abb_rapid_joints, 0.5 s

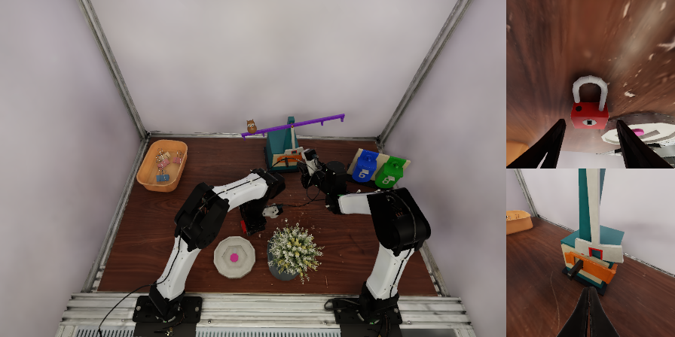R joints 14 109 50 41 -16 -11, 484 -134 115, 82 49 -30, 54 -84 11, 0. L joints -43 125 96 -74 -7 27, 274 69 31, -7 24 -97, -95 -31 -1, 70. Camera -147 63 894, 62 -1 -79, 0 -100 2
T_ROB_R: MoveAbsJ [14.3,109.0,50.4,41.2,-16.2,-11.2], vmax, fine, tool0;
T_ROB_R: g_MoveTo 0.0;
T_ROB_L: MoveAbsJ [-43.4,124.6,96.0,-73.6,-6.8,27.4], vmax, fine, tool0;
T_ROB_L: g_MoveTo 70.0;

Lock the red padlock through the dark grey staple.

T_ROB_L: MoveAbsJ [-43.4,126.2,95.2,-71.3,-6.8,27.1], vmax, fine, tool0;
T_ROB_L: g_MoveTo 70.3;
